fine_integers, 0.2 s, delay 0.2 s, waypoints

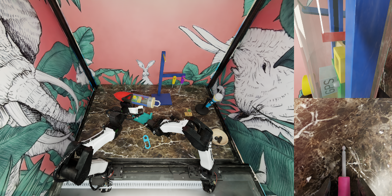R 289 -109 15, 47 -46 -75, -69 -73 1, 40. L 389 153 255, 92 -39 1, -4 -10 -99, 71. Camera -106 52 886, 62 0 -78, 0 -100 0
28911,-10925,1507,25188,-9976,9402,3959,38853,15334,25533,-10857,14595,-15789,7063

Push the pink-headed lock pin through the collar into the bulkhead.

28978,-10832,1650,25160,-10022,9441,3502,38815,15255,25512,-10837,14719,-15789,2984
